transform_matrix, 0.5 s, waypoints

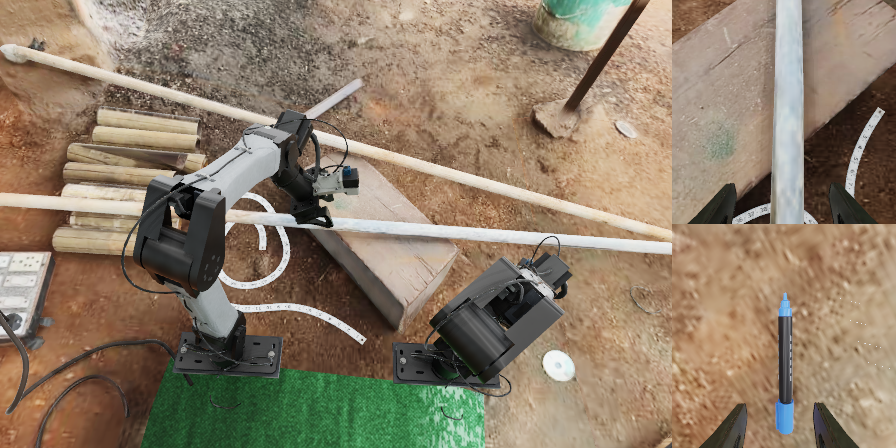R 127 -351 73, 21 -13 -97, -51 -86 1, 46. L 279 33 218, 0 -54 -84, -100 -3 2, 64. Camera -198 11 946, 52 1 -85, 4 -100 2
right matrix: 0.836 -0.506 0.212 0.127 -0.489 -0.862 -0.132 -0.351 0.250 0.006 -0.968 0.073; gripper: 0.046
left matrix: 0.032 -0.999 0.000 0.279 -0.841 -0.027 -0.540 0.033 0.540 0.018 -0.842 0.218; gripper: 0.064

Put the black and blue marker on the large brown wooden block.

right matrix: 0.829 -0.521 0.202 0.134 -0.505 -0.854 -0.126 -0.355 0.239 0.002 -0.971 0.016
left matrix: 0.029 -1.000 -0.001 0.279 -0.840 -0.024 -0.543 0.032 0.542 0.017 -0.840 0.219; gripper: 0.063
